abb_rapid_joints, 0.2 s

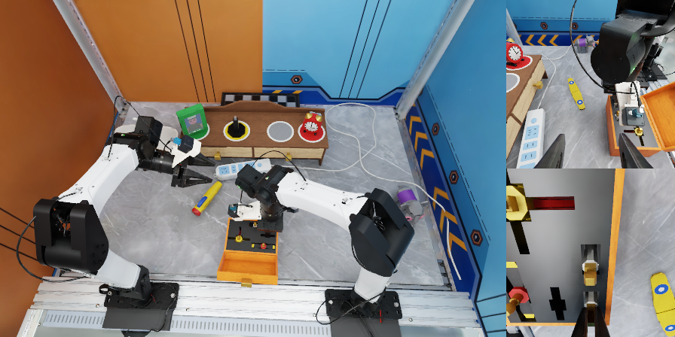R joints 52 102 76 -62 0 -35, 196 -47 86, 1 1 -100, 100 -4 1, 7. L joints -6 88 69 -56 71 75, 277 118 237, -2 -95 -33, -100 2 1, 49. Camera -134 -26 905, 54 4 -84, 4 -100 -2
T_ROB_R: MoveAbsJ [51.9,101.6,75.5,-62.5,0.1,-35.1], vmax, fine, tool0;
T_ROB_R: g_MoveTo 7.2;
T_ROB_L: MoveAbsJ [-6.0,87.9,68.8,-56.1,70.5,75.0], vmax, fine, tool0;
T_ROB_L: g_MoveTo 49.4;

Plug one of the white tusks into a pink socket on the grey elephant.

T_ROB_R: MoveAbsJ [51.8,101.3,77.5,-65.0,-0.3,-35.2], vmax, fine, tool0;
T_ROB_R: g_MoveTo 0.0;
T_ROB_L: MoveAbsJ [-1.7,79.5,62.6,-41.1,74.1,58.4], vmax, fine, tool0;
T_ROB_L: g_MoveTo 49.9;
